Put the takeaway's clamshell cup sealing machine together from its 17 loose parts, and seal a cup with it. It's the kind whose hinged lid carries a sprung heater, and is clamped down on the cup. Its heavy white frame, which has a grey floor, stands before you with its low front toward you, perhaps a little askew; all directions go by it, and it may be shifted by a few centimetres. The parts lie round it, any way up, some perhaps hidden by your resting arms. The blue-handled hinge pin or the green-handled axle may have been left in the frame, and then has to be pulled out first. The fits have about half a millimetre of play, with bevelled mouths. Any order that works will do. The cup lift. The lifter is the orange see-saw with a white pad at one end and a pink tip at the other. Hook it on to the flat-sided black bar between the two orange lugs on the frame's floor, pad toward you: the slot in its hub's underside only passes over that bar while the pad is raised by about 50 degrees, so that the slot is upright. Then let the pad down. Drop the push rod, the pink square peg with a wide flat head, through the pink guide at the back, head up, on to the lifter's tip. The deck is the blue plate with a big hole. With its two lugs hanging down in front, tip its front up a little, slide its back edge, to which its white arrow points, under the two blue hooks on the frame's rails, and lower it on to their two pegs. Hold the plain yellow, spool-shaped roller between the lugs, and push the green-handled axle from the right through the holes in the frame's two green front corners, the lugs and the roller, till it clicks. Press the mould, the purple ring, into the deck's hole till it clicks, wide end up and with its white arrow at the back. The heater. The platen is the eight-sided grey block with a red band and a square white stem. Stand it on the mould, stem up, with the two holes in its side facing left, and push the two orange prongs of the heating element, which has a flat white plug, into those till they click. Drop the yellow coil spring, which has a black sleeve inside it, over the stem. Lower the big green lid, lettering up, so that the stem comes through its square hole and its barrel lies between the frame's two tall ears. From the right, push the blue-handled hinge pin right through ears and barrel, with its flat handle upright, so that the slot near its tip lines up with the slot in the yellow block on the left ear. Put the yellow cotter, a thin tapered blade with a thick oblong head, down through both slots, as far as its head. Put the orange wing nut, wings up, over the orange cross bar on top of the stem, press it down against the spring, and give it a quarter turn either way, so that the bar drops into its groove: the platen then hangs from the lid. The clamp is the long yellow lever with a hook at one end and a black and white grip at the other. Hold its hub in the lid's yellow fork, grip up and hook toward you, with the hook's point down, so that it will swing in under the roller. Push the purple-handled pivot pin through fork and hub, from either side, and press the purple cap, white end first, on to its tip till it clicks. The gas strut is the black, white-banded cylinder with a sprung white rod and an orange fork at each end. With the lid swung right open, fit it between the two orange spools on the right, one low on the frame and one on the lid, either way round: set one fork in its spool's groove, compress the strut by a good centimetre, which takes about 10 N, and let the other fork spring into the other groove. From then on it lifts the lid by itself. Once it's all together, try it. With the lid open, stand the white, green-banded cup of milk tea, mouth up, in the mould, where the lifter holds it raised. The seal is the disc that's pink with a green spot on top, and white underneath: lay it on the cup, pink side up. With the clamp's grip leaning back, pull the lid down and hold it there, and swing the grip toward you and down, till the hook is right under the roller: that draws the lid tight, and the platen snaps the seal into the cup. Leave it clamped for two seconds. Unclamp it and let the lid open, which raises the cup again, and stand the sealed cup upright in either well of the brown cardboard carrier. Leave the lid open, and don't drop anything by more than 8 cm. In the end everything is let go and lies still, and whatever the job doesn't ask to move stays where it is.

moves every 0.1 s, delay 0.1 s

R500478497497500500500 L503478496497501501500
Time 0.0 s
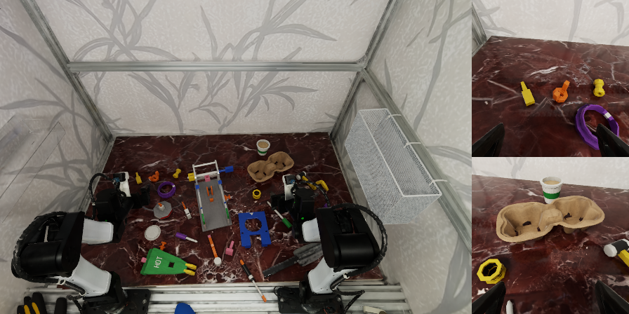C551 R545708378479544587597499524094 L401703377504539592599489501094

R499456493495501499500 L506455491493501501500
R498434490492501498500 L509433486489502503500
R499430486488502498500 L513427483485503504500
R497450474477502497460 L516451470474504504460
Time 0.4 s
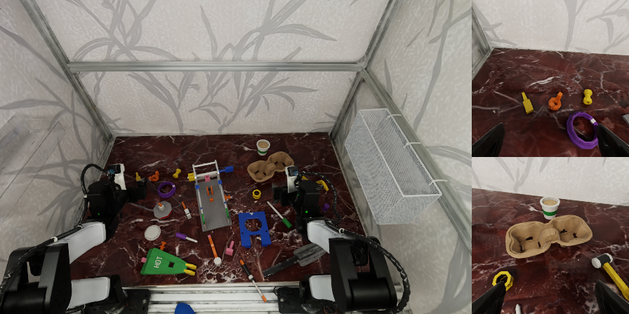C551 R546694378480543588597498523094 L402689376504539592599490500094

R497469464468502496460 L518475460464504505460
R497478457463503496460 L518487453460504506460
R499478453462504495475 L518487450461504507475
R500481449462505495485 L516489449463504507485
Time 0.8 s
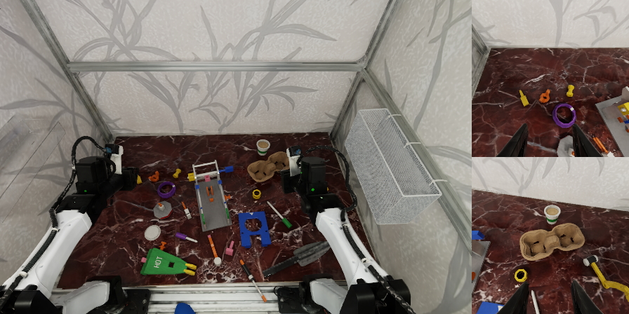C551 R544671374482554582597498523045 L408667371507555583600493496046

R500487448462505495500 L515494449463504508500
R501499450463505495500 L512501451465503508500
R502506453467505495500 L509503455469502507500
R503507458472505495500 L505503459474501506500
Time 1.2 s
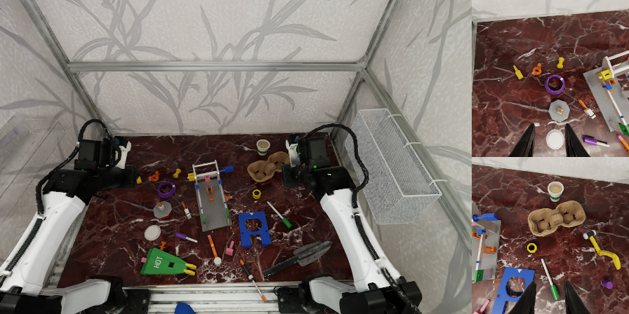C551 R542658364487578562598500520031 L416659360509579560599497490031

R503506468479504496500 L501503468481500505500
R502504474483503497500 L501501473485499504500
R502503478486503497500 L502500477487499503500
R501501480488502498500 L503498481489500503500
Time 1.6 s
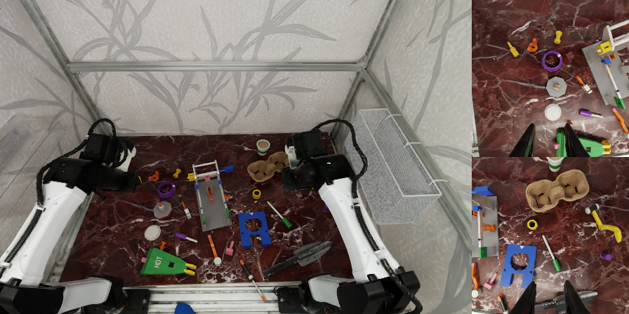C551 R543659356492588546598500518031 L418660352507589545599498489031

R500500483489502498500 L502497484490500503500
R500499484490502498500 L501498484491500503500
R499499485490502498500 L501497485491500503500
R500500484490502498500 L502497484491500502500
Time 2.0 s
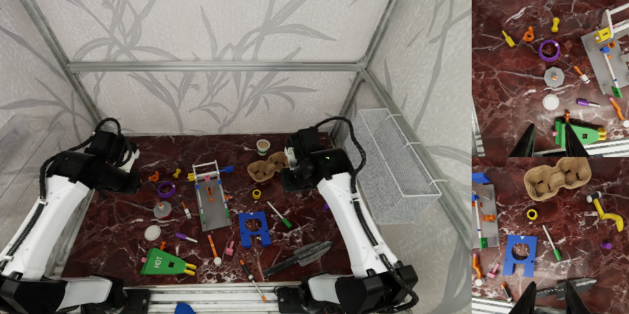C551 R542659353494592539599500517031 L420660349506593537599499487031

R500500487492502499500 L501497487493499502500
R501501489494501499500 L499498489495499502500
R501501492496501499500 L498498491497499502500
R500500494497501499500 L497497494
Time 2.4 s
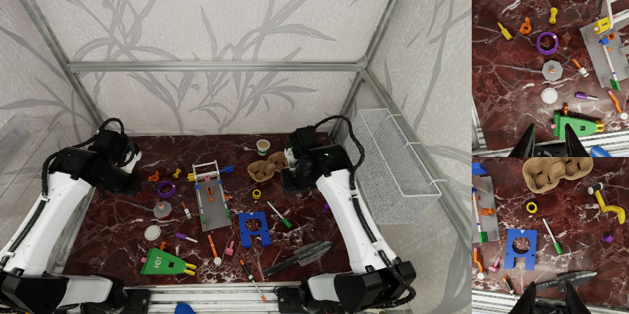C551 R542659351495594534599500516031 L421660347505594532599499487031

R500500494497501499500 L497497495
R500500495 L497497495
R500500496 L498497496
R500500497 L499498497
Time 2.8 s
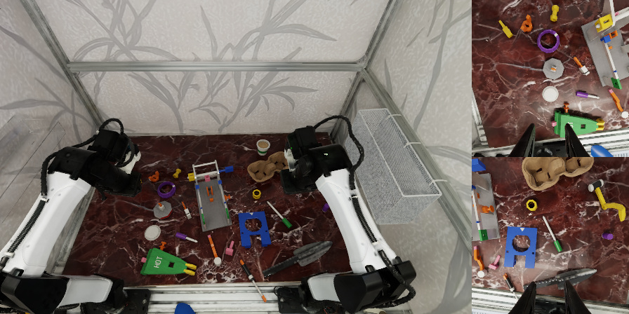C551 R542659350495594532599500515031 L421659346504595531599500487031

L500499498
hold
hold
hold
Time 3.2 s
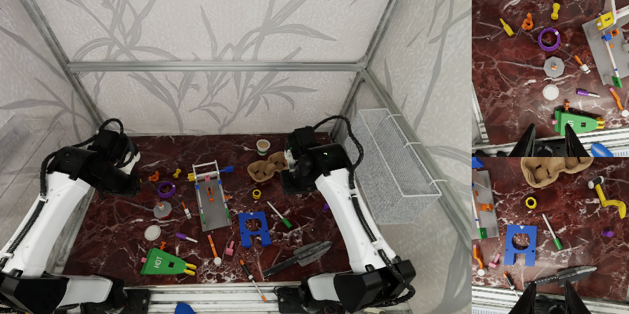C551 R542659349496595531599499515031 L421659346503595531599500488031

hold
R499500502506494498500
R498501504512489496500
R496503506517484494500
R495502509521482494500
R492502516523481493500
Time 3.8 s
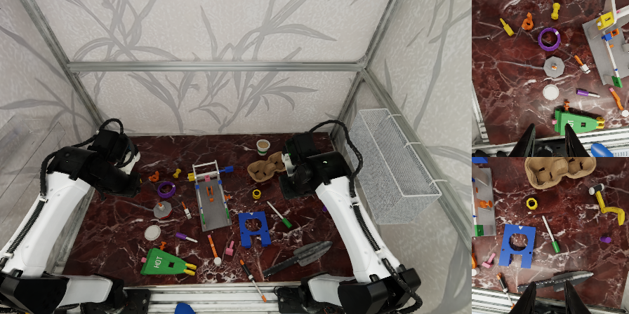C551 R542660348496593536598496522031 L421659346503595531599500488031

R490503521524481493500
R488504524525480493517
R487504526525481493517
R485502527526481493509
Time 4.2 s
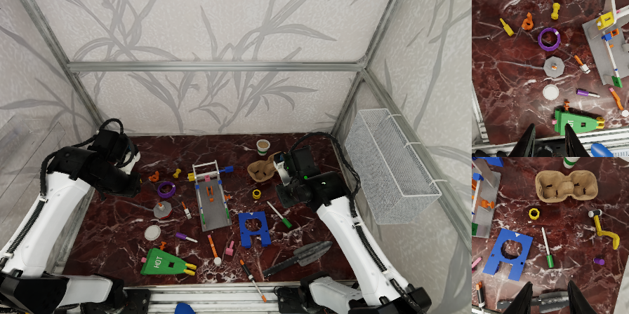C551 R539665350493585552590483539043 L421659346503595531599500488031

R483501529527480493500
R482501529528480494500
R481501530528480494500
R479499530529480494500
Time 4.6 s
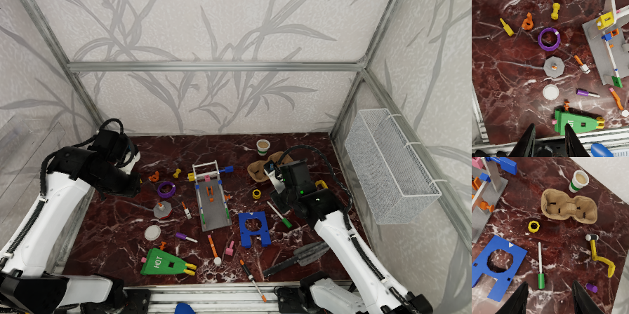C551 R536671354488576564580469551047 L421659346503595531599500488031

R478497531529480495500
R477496530530480495500
R475494529530479496500
R474493529531478496500
